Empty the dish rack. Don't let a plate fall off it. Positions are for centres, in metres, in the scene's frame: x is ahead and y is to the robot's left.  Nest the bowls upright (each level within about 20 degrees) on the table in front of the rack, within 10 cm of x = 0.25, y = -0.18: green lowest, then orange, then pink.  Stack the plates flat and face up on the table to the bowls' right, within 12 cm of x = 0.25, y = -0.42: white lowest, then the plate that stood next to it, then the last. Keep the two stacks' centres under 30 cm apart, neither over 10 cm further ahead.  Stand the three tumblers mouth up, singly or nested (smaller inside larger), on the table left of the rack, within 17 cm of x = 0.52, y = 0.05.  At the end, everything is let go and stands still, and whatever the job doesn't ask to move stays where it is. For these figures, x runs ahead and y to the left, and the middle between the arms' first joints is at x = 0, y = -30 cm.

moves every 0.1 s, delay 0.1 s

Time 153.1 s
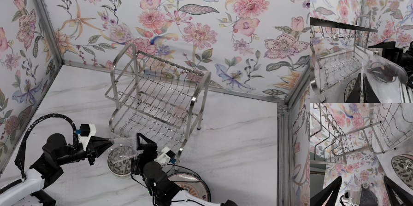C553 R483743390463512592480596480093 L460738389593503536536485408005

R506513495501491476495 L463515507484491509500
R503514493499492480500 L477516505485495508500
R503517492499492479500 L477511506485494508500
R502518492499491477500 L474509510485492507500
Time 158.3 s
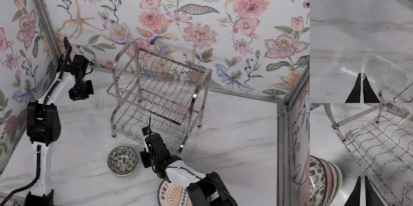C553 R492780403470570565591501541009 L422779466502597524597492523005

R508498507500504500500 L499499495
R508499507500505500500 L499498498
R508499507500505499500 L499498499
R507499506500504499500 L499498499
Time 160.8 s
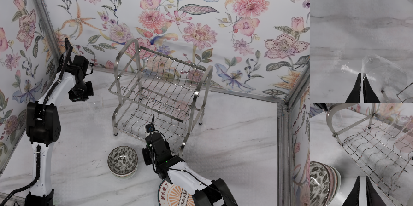C553 R494770402478563574595498530018 L422779465502597523597493522005

R491472497514515503511
R489477504516517503519
R486477510519518504513
R483479515521518505519
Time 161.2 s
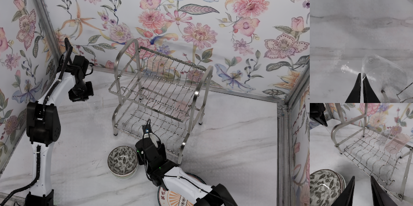C553 R492763402491552585599494514041 L422779465502597523597493522005

R481481518522518506513
R485483522521519506518
R490483526520519506512
R500487533516518506507
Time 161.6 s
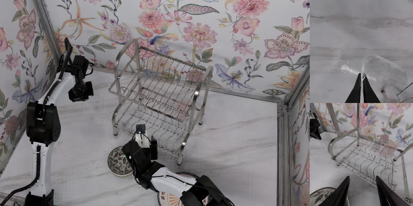C553 R489762409507537593600494495064 L422779465502597523597493522005

R508493537513517505500
R507496529509513504500
R513501531506512503500
R514505531505511502500
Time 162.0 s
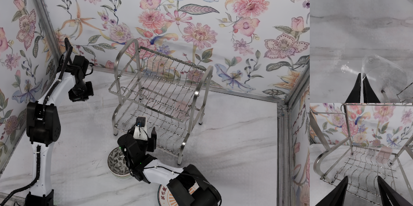C553 R492761419522528593597496478065 L422779465502597523597493522005

R512507531504510502500
R513512531504511501500
R511512528504510500500
R509511526504509500500
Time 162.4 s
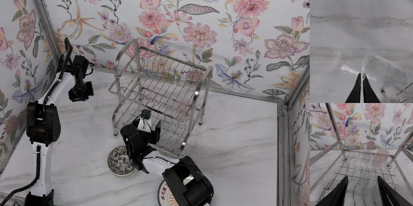C553 R498763429534525591594497465065 L422779465502597523597493522005

R505508517503505501500
R504507514503504501500
R502506512503504501500
R501507514503504501500
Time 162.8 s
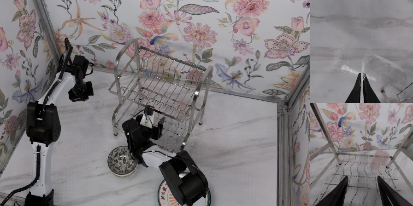C553 R501765435541523588591498458065 L422779465502597523597493522005

R501509512502503500500
R501509509501502500500
R500507508501502500500
R499507509501502500500
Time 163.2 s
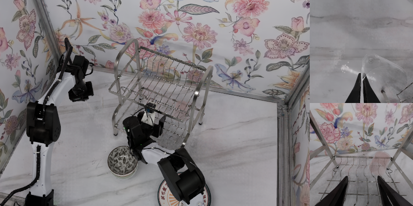C553 R503766438545521587589498454065 L422779465502597523597493522005

R499508509
R499510507501501500500
R498510504
R496508503
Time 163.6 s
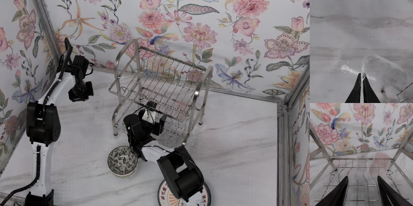C553 R504767440548520585587498451065 L422779465502597523597493522005

R494505502
R494504502
R494505501
R495504500
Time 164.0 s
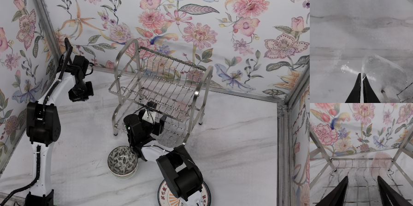C553 R504767440548520585587499451065 L422779465502597523597493522005

R495503500
R497501500
R498500500
hold
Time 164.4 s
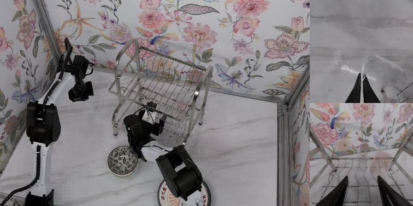C553 R504768441548520586587499451065 L422779465502597523597493522005

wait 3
R502501507 L500502500
R505502513501499499500 L500504500
R511504524502499498500 L500505500500500500514
R518506533503500497500 L500503501500500500507
R523506538504500497500 L500501502501500500517
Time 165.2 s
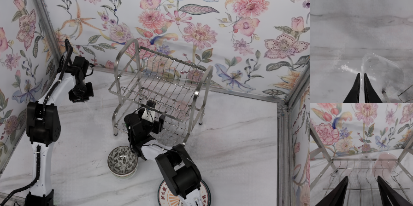C553 R505769446547518586588499452065 L422780465502597523597493522015

R522504538505499498500 L500501501500500500510
R517501532505498498500 L500495501500500500507
R512499527505498499500 L500489500
R507496519504498499500 L500477499
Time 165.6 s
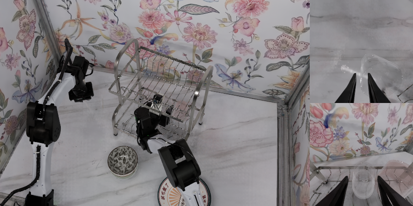C553 R512772457548514587588498452065 L422779465502597523597493522025

R504496513503498500500 L501465500
R502496507502499500495 L503466492502503498500
R502497504502499500495 L504475483502505497500
R502498503501500500490 L506490470503509496500
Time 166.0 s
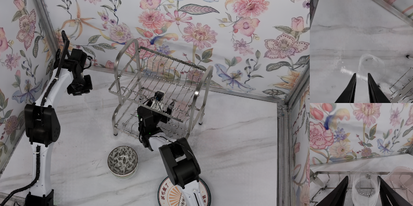C553 R512772459547512587588498453061 L422767464503596528597490521025

R503499502501500501490 L511493469507511494500
R503500502501500501490 L515493473511513493505
R503500502501500501490 L519489480514514491505
R502497500501500501495 L521488484516515491505
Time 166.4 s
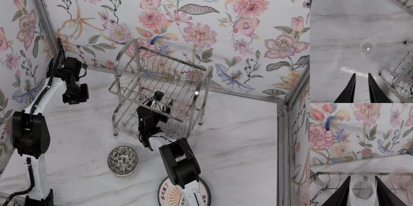C553 R512771460547512588588498453053 L424764450511594532598484511030

R501493498501500501495 L520490484516515491500
R494490486500500500495 L520491482516515491500
R488486475500500500505 L521490482516515491500
R483484463 L520490484515515491500
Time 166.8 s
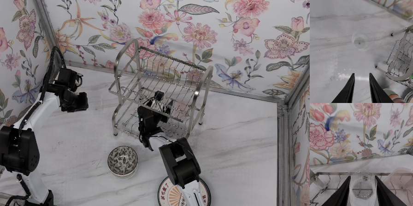C553 R512771458547512588588499453053 L427761440523588542597476497032

R478480455500499501500 L520490486514514491500
R477479459 L517492492511512493500
R478475460502497504500 L517493491510512493505
R482470460503497505500 L517494490510512493505
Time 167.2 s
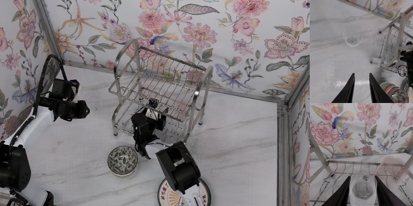C553 R504771447543514589590496457053 L430758434534580549594470484034

R486467460504497506500 L516495488510511494500
R484463459504495508500 L517493487510511494500
R482464458504493508500 L517492488511512494500
R481468457503492508500 L516493488510512493500
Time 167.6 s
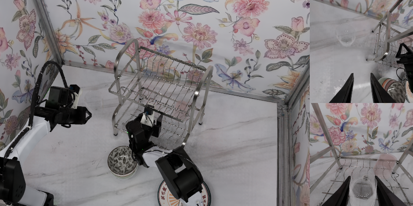C553 R499765436537514592593501463053 L433756427542574552591467473036

R480470457502489509500 L516493486510512493500
R479472457502487510500 L517492485511512493500
R481475459501487510500 L517492486511511493500
R482475459501484511500 L517490484511512493506
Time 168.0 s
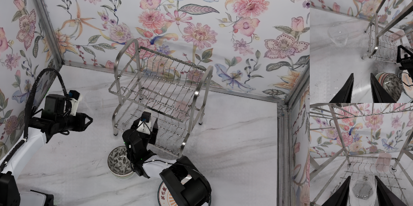C553 R493757424524515596596509474053 L435754420551567554586464463036

R483477457501482511500 L518489483512513493506
R488482464500485509500 L516491487510512494500
R490482463501483510500 L519491485511513493500
R491483461501480512500 L521491484512514492500
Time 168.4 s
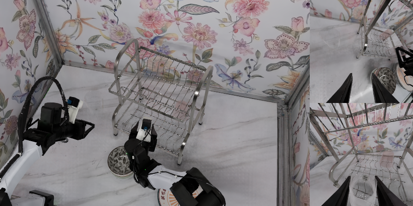C553 R489752414508516598598518489053 L438751413560558555580463452042

R494484455501477513500 L525490479514516491500
R492477454502476515500 L528487479515517490500
R490474454503475517500 L531485480517517490500
R489476453503474517500 L532485481517517490500
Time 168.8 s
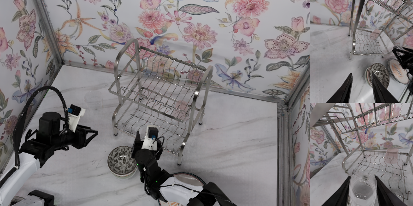C553 R490748401486516598595529509053 L444750405571547553569464438042

R490484465497483533500 L532485481517517489500
R490490479490492549500 L531483482517516489500
R491494489483500562500 L531481482518516488500
R495497492479504568500 L531480481518516488500
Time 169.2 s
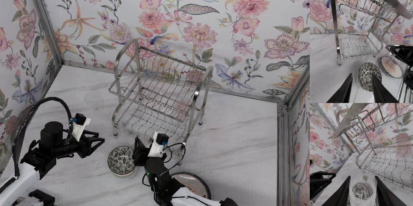C553 R488745394471513595577561515053 L453749396583533546555468423042

R497497493479505568500 L529480482517514488500
R498497493481505562500 L526481485515513489500
R499497493483504554500 L521481488514510490500
R499497493489503538500 L515484494510507492500
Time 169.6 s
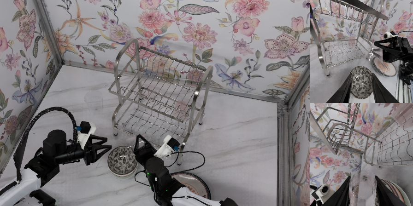C553 R488745394470513594530595496053 L460746390590520538542474413042

R499497493491502532500 L513487495509506493500
R499497493492502527500 L512489495508506494500
R499497493493501525500 L512492494507506495500
R500497494494501523500 L512493494506506496500
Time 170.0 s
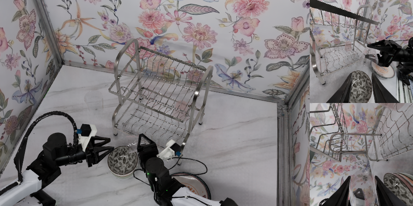C553 R488745394470514594502599486053 L462743388593513535537479409042

R499497493494501522500 L512494495505505496500
R500497494494501521500 L512495495505505496500
R500497494495501520500 L511496496505505496500
R500497494496501515500 L508497499504504497500
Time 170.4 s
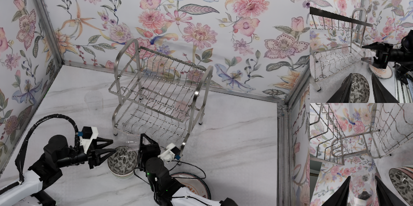C553 R487745394469514594483596480053 L465742385595509531532481407042

R500497494498500510500 L506497501503502498500
R500497494500500506500 L505497501502502498500
R500497494500499503500 L505498501
R500497494 L505499501
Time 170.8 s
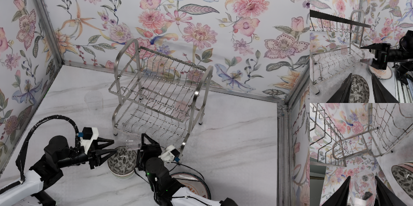C553 R487745394469514594476595478053 L465741385595507530531482407042

R500497493 L505499501
R500497494 L504500500
R500497495 L502499500
R500498497
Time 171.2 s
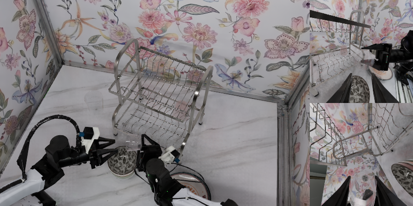C553 R487744393468513594474594479053 L466741385595506529530483406042

hold
hold
hold
hold
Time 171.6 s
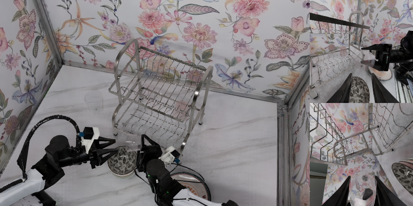C553 R487744392468513594474594479053 L466741385596506529529483406042

R494501496500498500500 L500501500
R488501492500496500500 L501501500500499501500
R483501488500494500500 L502501500500498501500
R482500487500494500500 L502501500500497501500
R485500489500495500500 L502501502500496501500
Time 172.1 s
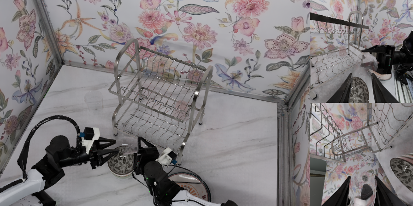C553 R483744389463513592476594477053 L467741384596506528528483406042

R488500491500496500500 L501501504501495502500
R491500493 L500501505501495502500
R492500494500498500500 L500501505501495502500
R493500495500498500500 L500501504501495502500
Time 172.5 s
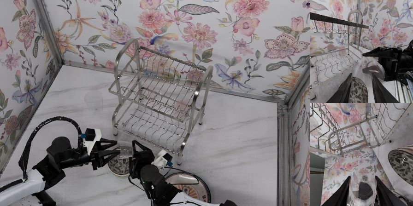C553 R478744386458513590477594476053 L468741384595506529530483406042

R496500497 L500501504501496501500
R496500497500499500500 L499500504501496501500
R495499496500498500500 L498500504501497501500
R496499497 L498500503501497501500
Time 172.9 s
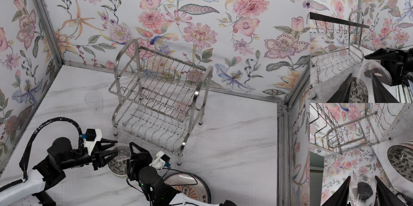C553 R477744384456513589478594475053 L468741384595506531532484407042

R497500498 L499500502
hold
L500499501500499501495
L500499500500500500495
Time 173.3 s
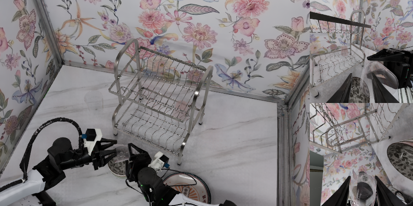C553 R476744384456513589478594475053 L468742385594507533534484407040

L500498500500500500490
L500497500501500499490
L500497500501500499490
L500497500500500499490
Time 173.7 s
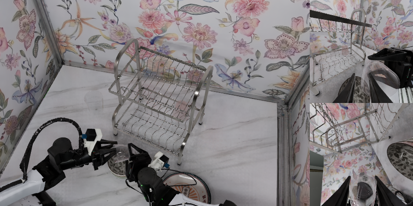C553 R476744384456513589478594475053 L468742385594508534534484407026

L500497500500501499490
L500497500500500499490
L500497500500500500491
L501497500500501500492
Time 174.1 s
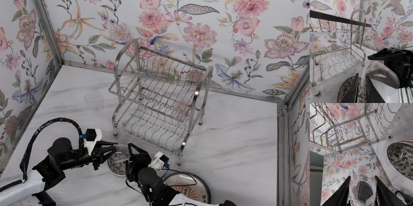C553 R476744384456513589478594475053 L468742385594508533534484407011

L500498501500500500494
L500499501500500500495
L501499500501500500495
L501499500503501501495
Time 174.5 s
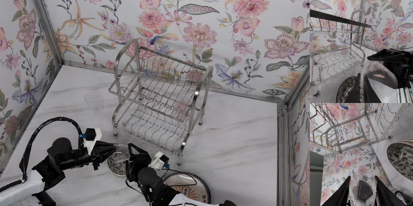C553 R476744384456513589478594475053 L467742385594508533534482408007

L501499501503500501505
hold
hold
hold
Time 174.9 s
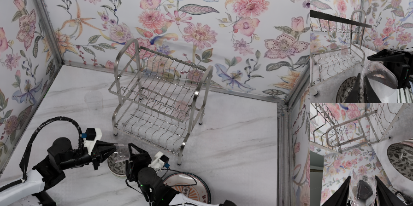C553 R476744384456513589478594475053 L468742385594508533534482408007

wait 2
R499500500500500500526
R499500500500500500526
R499500500500500500516
L499499500495500498500
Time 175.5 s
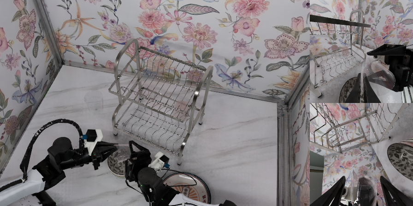C553 R476744384456513589477594475077 L468742385594508533534490406006

L499499500495500498500
L500499499495500498500
L500499499496500498500
L500499499497500498500
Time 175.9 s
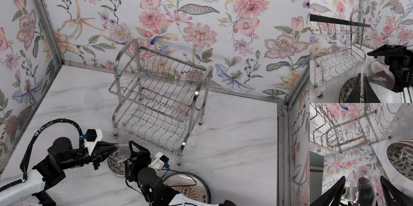C553 R476744384456513589477594475077 L468742385594508533534487407006

R506499505501502500500
R511499509501503500500
R520499516501506498500 L494497497
R527499521501509496500 L487495494
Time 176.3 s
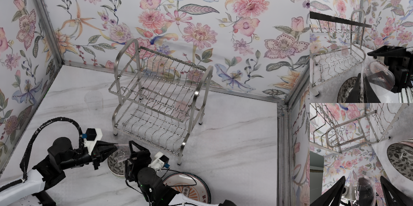C553 R477744385458513590477594475077 L468741385594507533534484407006

R526501520501509490500 L475495494499499501500
R521502515501507485500 L466499496496497503500
R514504509501504479500 L462509503491495506500
R512506506501503475500 L462515508486493508500
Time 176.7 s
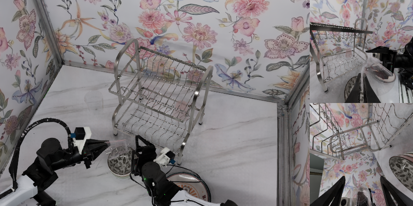C553 R482744390464515592484596478077 L457736386591504541541486410006

R511506504501503479500 L474515506487496508500
R511506504501503478500 L476516507486496508500
R512506503501503476500 L474518508485496508500
R511504503500503479500 L475514508488496506500
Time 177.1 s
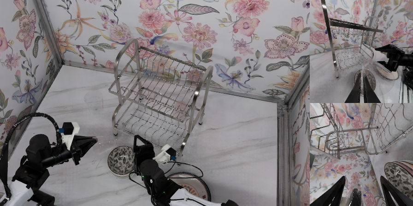C553 R483745390467520592502598480077 L446738391585514550552478418006

R511504503500503477500 L473513509488495506500
R511506502500503476500 L473514508487495506500
R511506502500503478500 L477513507488496506500
R510507501500503477500 L475513509488496506500
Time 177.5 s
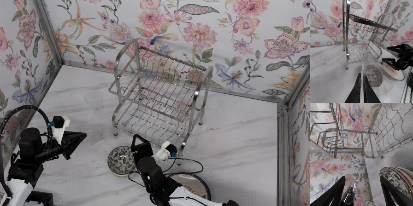C553 R484745391472524593520596481077 L435739398576523560564473428006

R509508501500503475500 L474514509487496506500
R508507500500503478500 L477512507488496505500
R509509501500503476500 L475512508488495504500
R510510501500503475500 L474512507488495504500
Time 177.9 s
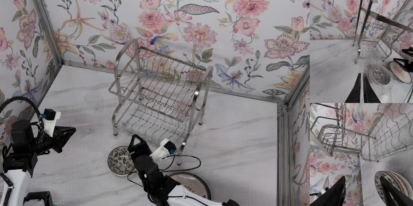C553 R485746391477527593537591482077 L426741403569534564573470438006

R510509501500502477500 L477510507489496503500
R510508501500502476500 L475511509488495504500
R510508500500503475500 L474512509488494504500
R509507500500503478500 L476510508489494504500
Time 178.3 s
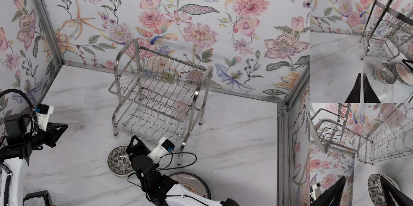C553 R486747392482530594553583484077 L416744409560544567580466450006

R509507500500503475500 L474511511489493505500
R511508501500503473500 L473513515487492506500
R510506501500503477500 L478514511488493504500
R511507501500503476500 L482516515487493505500
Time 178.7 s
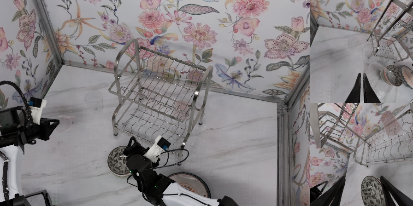C553 R486748392488532594569571485077 L407745415552553568586466461006

R512507500500503473500 L485518518486493506500
R512508502500503470500 L487521527485492507500
R514509504500503468500 L491524531484492507500
R518511508500504467500 L493525531483491507500
